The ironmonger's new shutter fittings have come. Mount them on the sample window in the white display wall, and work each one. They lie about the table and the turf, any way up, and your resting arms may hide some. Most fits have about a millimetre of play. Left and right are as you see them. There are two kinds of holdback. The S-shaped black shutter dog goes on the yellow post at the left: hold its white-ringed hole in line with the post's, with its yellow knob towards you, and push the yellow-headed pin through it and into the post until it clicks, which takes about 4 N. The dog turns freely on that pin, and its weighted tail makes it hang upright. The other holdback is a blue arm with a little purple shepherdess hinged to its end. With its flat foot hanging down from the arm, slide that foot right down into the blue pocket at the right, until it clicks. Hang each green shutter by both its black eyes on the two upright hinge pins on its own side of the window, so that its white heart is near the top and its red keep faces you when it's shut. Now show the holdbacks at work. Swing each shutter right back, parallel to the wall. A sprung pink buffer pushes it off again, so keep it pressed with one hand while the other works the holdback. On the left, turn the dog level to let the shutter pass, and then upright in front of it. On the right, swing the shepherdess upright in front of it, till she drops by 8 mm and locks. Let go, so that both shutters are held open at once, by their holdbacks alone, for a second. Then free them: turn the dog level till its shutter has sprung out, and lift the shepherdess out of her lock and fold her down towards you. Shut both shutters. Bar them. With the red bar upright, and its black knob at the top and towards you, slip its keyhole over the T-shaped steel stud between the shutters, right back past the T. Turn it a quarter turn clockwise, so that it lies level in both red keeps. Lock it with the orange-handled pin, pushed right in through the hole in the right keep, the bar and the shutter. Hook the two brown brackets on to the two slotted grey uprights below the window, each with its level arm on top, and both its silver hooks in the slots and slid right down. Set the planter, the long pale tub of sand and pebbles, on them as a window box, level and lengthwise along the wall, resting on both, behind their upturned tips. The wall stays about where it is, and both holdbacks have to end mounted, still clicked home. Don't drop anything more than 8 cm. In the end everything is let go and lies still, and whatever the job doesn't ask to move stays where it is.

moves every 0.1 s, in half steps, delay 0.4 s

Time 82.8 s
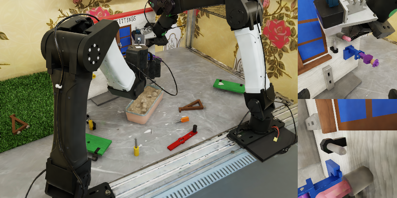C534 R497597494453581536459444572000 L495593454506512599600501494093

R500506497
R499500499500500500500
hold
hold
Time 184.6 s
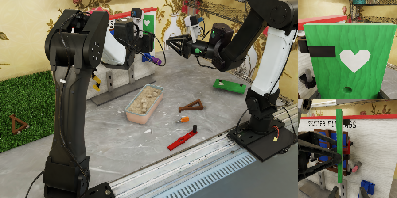C534 R519580470408490538538501592025 L499575475537502593593499463062

L503506500
L503506500
L503506500
L503506500
L503506500
L503506500
L500506500
L498510504
L496516507499498499490
L496520510
L497520511
L497522511
L496524510
L496528510
L497530508
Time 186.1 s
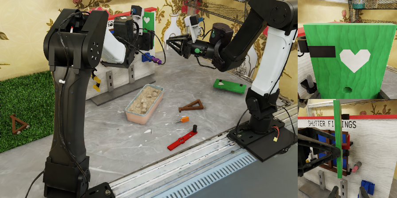C534 R519580470408490538538501592025 L499573475537500593593500463062

L496530510
L496530510
L497532508
L496532510
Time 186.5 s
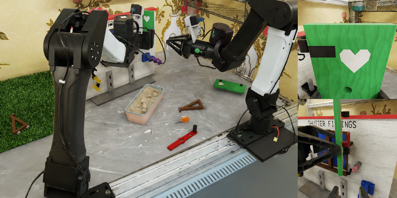C534 R519580470408490538538501592025 L499572475537499593593500463062

L496530510
L497530508
L496532510
L496532510
L496532510
L491526514494496500490
L487520518493494498490
L487518518493494498490
L487524515492494500490
L487530512492496500490
L488530511492496500490
L488530511492496500490
L488530511492496500490
L488530511492496500490
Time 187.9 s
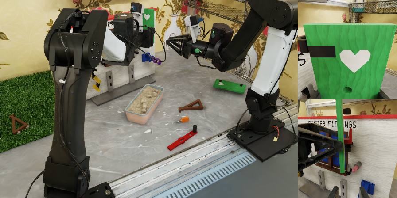C534 R519580470408490538538501592025 L499571476537498593593500463062

L488530511492496500490
L488530511493496501490
L490530510493496501490
L490530510492496500490
L490530510492496500490
L490530510492496500490
L491534508494496500490
L493538507494498500490
L494540506
L496538501497500500490
L494532500
L494530500
L496534498
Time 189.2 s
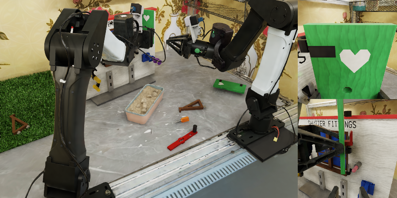C534 R519580470408490538538501592025 L499572476537500593593500463062

L496536498
L496538498
L496538498494500500490
L496540498493500501490
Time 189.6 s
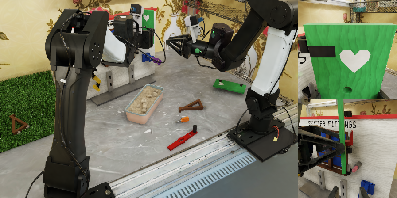C534 R519580470408490538538501592025 L499572476537498593593500463062

L497536500493500501490
L497526500
L497522500
L497522500
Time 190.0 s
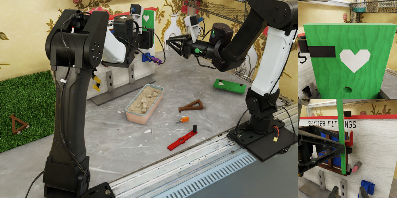C534 R519580470408490538538501592025 L499573476536498593593500464062

L497522500
L497524500
L497522500
L499522499
L499520499
L499520499
L499520499
L499520499
L499520499
L499518499
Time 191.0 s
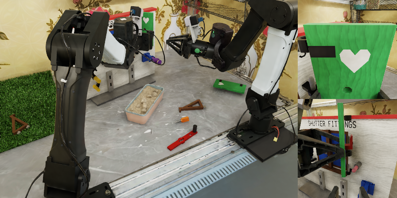C534 R519580470408490538538501592025 L498574476536499593593500464062

L499518499
L500516500
L500512500
L500512500
L499510501
L499510501
L500510500
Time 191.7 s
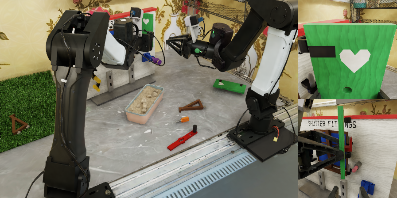C534 R519580470408490538538501592025 L498575476536500593593499464062

L500508500
L500508500
L500508500
L497508500
L500508500
L500508500
L500508500
L500508500
L500508500
L500508500
L499506499
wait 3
L500496500
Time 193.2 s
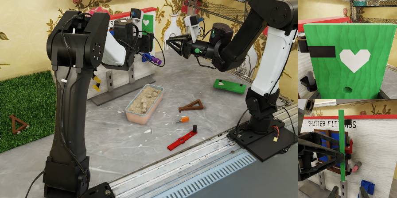C534 R519580470408490538538501592025 L498576476536501593593499464062

L497500503
L496506504
L493512504
L496512504
L497506503
L500498500
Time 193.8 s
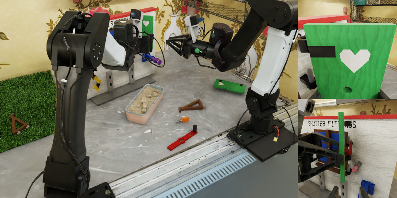C534 R519580470408490538538501592025 L498577476536501593593499464062

L500494500
L500494500
L500494500
L500496500
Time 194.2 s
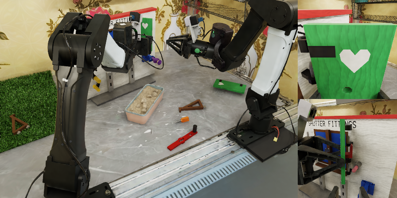C534 R519580470408490538538501592025 L497579477536502593593499464062

L500494500
L500494500
L500496500
L500496500
L500496500
L500496500
L500496500
L500502500
L499508499
L499510499
L500510500
L499508501
L500504500
hold
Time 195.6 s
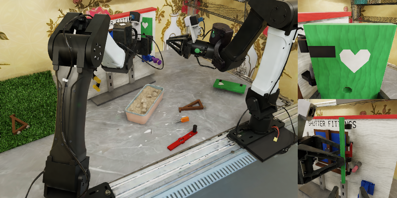C534 R519580470408490538538501592025 L497579477537500593593499463062

hold
L500504500
L500504500
L500504500
L500504500
L500504500
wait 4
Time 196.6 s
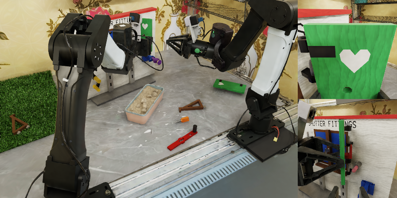C534 R519580470408490538538501592025 L497580477537500593593499463062

L500506500
L501512501
L501518501
L501520501500500497490
L500518500
L500514500
L500512500
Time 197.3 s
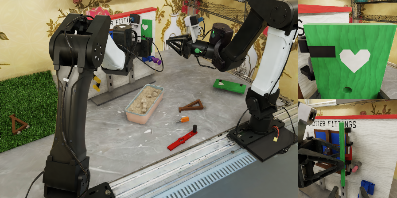C534 R519580470408490538538501592025 L497581477537501593593499463062

L500514500
L500512500
L500516500
L500522500
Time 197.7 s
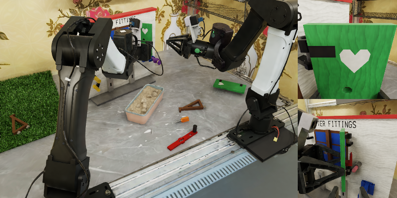C534 R519580470408490538538501592025 L497584477537500593593499463062

L500524500
L500528500
L500528500
L500528500493500501490
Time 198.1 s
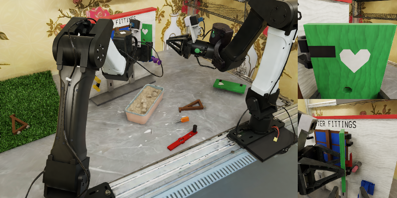C534 R519580470408490538538501592025 L497585477537499593593499463062

L500524500493500501490
L500522500493500501490
L500522500493500501490
L500522500493500501490
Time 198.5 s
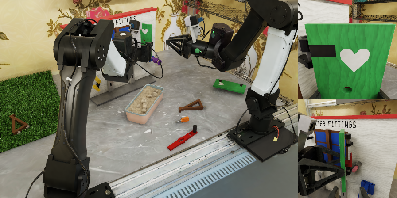C534 R519580470408490538538501592025 L497585477537497593593499463062

L500522500493500501490
L500522500493500501490
L500520500493500501490
L501508501
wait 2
R520510500495502486540 L500502500499500501515
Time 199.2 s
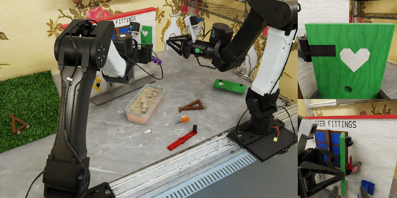C534 R519580470408490538538501592025 L497587477537498593593499463062

R541522502489502471540 L500500500500500500515
R559530499484504460540 L500500500500500500514
R564540494481500454523
R560556490473498448514 L492500480
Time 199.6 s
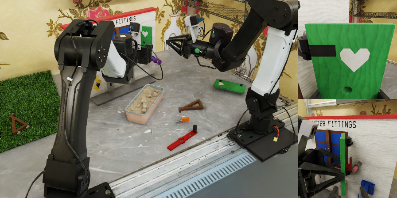C534 R519580470408492539539502592043 L497587477537499593593499463062

R560568487469496447500 L483500459
R561570480466496447500 L477496441
R564570475466494447500 L475460436510500499500
R557562470469494453500 L472414430518496496500
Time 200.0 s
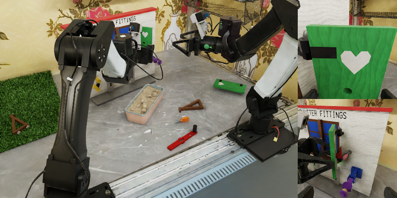C534 R529580472410507543543498590086 L497588477537499593593499463075

R550554469471492458500 L474394423521494496500
R546546467475492463500 L472394419518490496500
R533532474484494474500 L479412446517490498500
R533530480485496473500 L469426450513488499500
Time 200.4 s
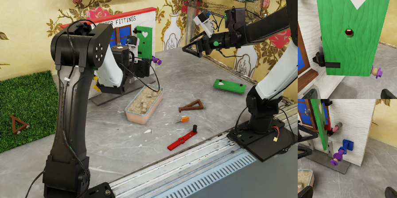C534 R540588473418537543546498589087 L493598466536509593593497464075

R536534482484498471500 L460440447508484500500
R544530488484500468500 L449444429504482502500
R537522490488500476500 L455444449506484500500
R537526487486500474500 L449444452506482500500
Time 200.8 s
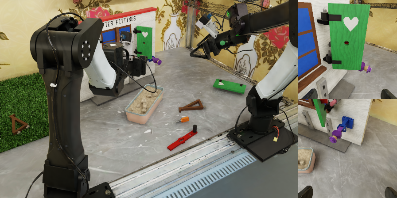C534 R546591471422550538544499590087 L490590456534506594594498466075

R539528485485498473500 L443456449501482501500
R546528487482500470500 L435466435497480503500
R537520490486500477500 L449464452500484503500
R537520487486498474500 L447462456500484503500
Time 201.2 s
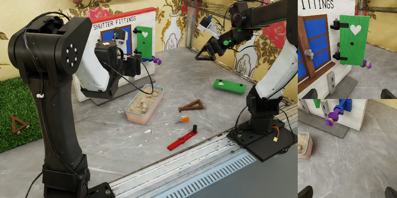C534 R552595470431563535544499590087 L484583446528505596596498472075

R539522485485498473500 L440472455497484503500
R546524487484500468500 L426474443494482506500
R537520487486500477500 L444474456497486503500
R540522484485500476500 L446474461496486504500
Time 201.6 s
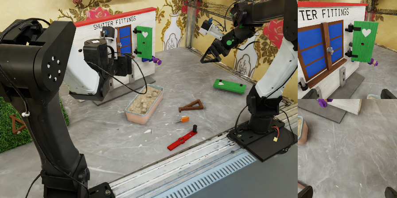C534 R557598470438572532545499589087 L477580439522506597598498478075

R541522485484500474500 L441484462494486506500
R548522487482500470500 L426482452491484505500
R538516488486500477500 L449480461494490506500
R547522486482500470500 L479488475497498506500
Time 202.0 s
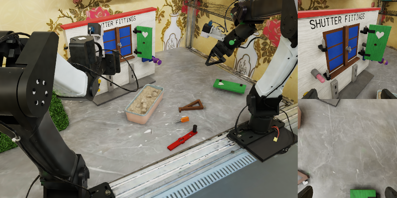C534 R563601470449581528545498589087 L466576432513508599599498487075

R558528483480500464500 L502500490497504506500
R571532485476500454500 L504500493498504504500
R580534482476502451500 L503496494
R558524480480500464500 L502494496
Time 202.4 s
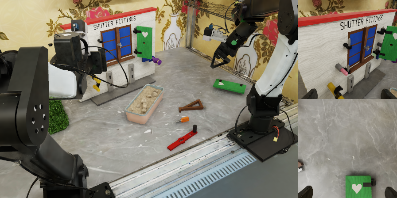C534 R568604470458587525546497589087 L456573427504510599600498496075

R557522479481500466500 L500492494
R553520480481500468500 L502492496
R553518483481500468500 L500492494
R540514484482500476500 L500492494
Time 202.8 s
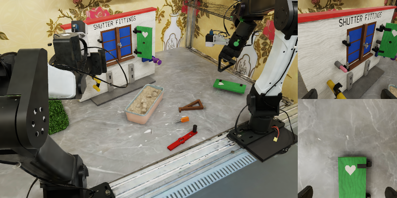C534 R578609470478596516546495588087 L456574426505512599600498495075

R532514484486500480500 L502492496
R523514484489500486500 L500492494
R520516484489500488500 L500492494
R517520483488498490500 L500492494
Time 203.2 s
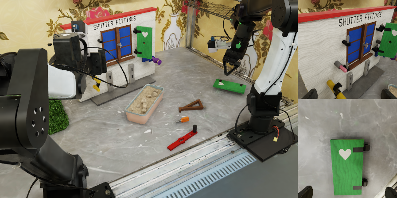C534 R583612470490599511546494588087 L456574426506512599600498495075

R515524483489498491500 L500492494
R515526483489498491500 L500492494
R515524483489500491500 L502492496
R512522480489500494500 L502490496
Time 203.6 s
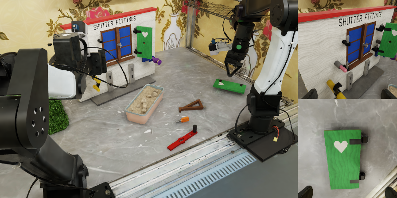C534 R586613470497600509547493588087 L456574426506512599600498495075

R510518479490500496500 L500488497
R508514479490500496500 L500490497
R505512479489498497500 L500490497
R505510479490498498500 L500490497
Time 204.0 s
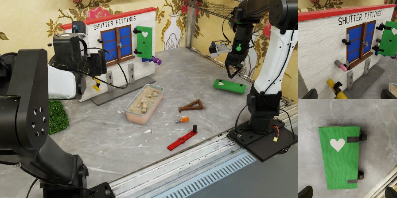C534 R588615470500600508546493588087 L456575426506512599600499494075

R502510479490498498500 L500490497
R502510479490498498500 L501490499
R502510479490498498500 L501492499
R502510479490500498500 L501490499
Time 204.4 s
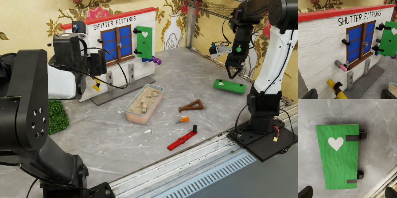C534 R588616470501600508546492588087 L456574426506512599600500494075

R502510479490500498500 L501490499
R502510479490500498500 L500492497
R502510479490498498500 L500490497
R502510479490500498500 L500492497
R502508482492500500500 L501490499
R502506484493500498500 L500492500
R502506484493498498500 L501490499
R502506484493500498500 L500490500
R502506484493500498500 L500490500
R500506486493498501500 L501490499
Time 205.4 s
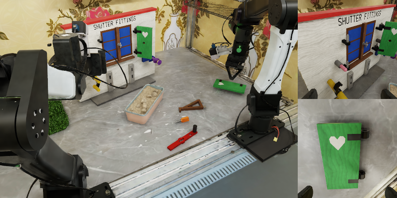C534 R589616469502600507546493588087 L456575426506512599600500494075

R500504486493498501500 L501490499
R500504486493500501500 L500490500
R500504486494500500500 L500490500
R500504486494500500500 L500490500
R500504486494500500500 L501490499
R500504486494500500500 L500490500
R500504486494500500500 L500490500
R499504487494500500500 L501490499
R500502492 L501492499
R500500494 L500490500
L500490500
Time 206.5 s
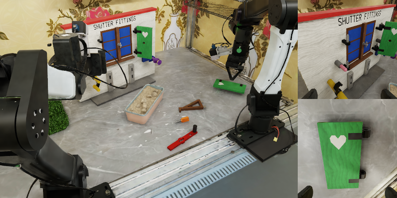C534 R589617469502600506546494589087 L456575426506512599600500494075

L501490499
L501490499
R500520497496500501500 L500490500
R500538494 L500490500
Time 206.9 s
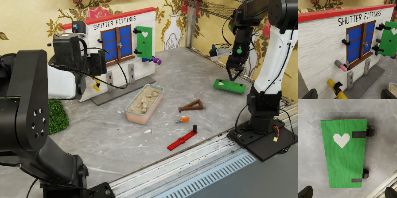C534 R589617468502600505546495589087 L456575426506512599600500494075

R500538497 L501490499
R500538503499498501500 L501490499
R500530514 L500490500
R500524514 L500490500
R500524511 L501490499
R500520514 L501490499
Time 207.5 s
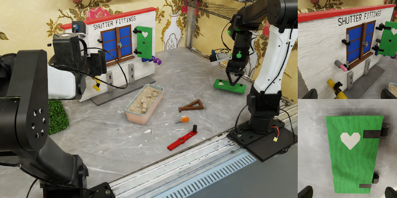C534 R589622465502600500546499589087 L456575426506512599600500494075

R500520514 L500490500
R498520513 L500490500
R498520513 L501490499
R500520511 L501490499
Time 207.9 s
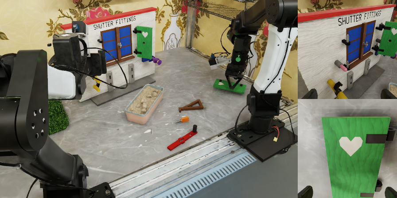C534 R589626465502600500546499589087 L456575426506512599600500494075

R500516511 L500490500
R500510511 L500492500
R500506511 L501490499
R498504510 L501492499
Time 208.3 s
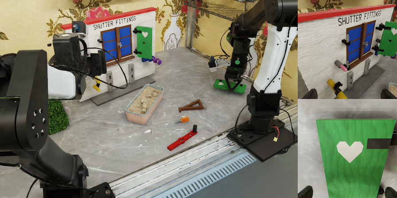C534 R589629465502600500546499589087 L456575426506512599600500494075

R498504507 L500490500
R498504507 L500490500
R498502507 L500490500
R498502507 L500490500
